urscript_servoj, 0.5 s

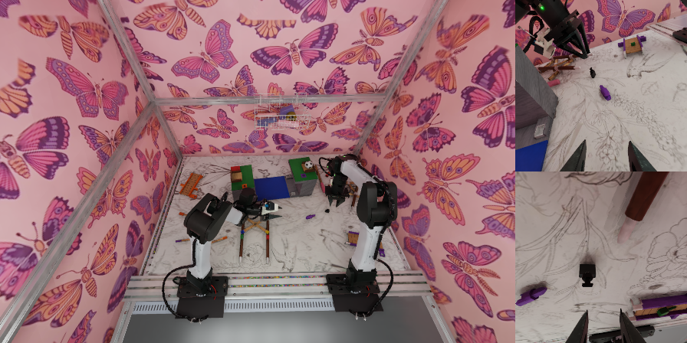R joints 2 118 95 -83 1 13, 328 -299 76, -28 -3 -96, -19 -98 9, 28. L joints -30 114 45 44 58 40, 289 -29 82, -2 -97 -23, -95 9 -29, 36. Camera -121 73 886, 64 0 -77, -2 -100 -1
servoj([0.0275, 2.0605, 1.6640, -1.4487, 0.0239, 0.2315]) # right
rq_move(178) # right
servoj([-0.5298, 1.9955, 0.7822, 0.7614, 1.0195, 0.6942]) # left
rq_move(156) # left

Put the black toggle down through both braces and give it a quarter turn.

servoj([0.0184, 2.0740, 1.6732, -1.4207, -0.0493, 0.1905]) # right
rq_move(175) # right
servoj([-0.5519, 2.0898, 0.8089, 1.0060, 1.0905, 0.5799]) # left
rq_move(153) # left
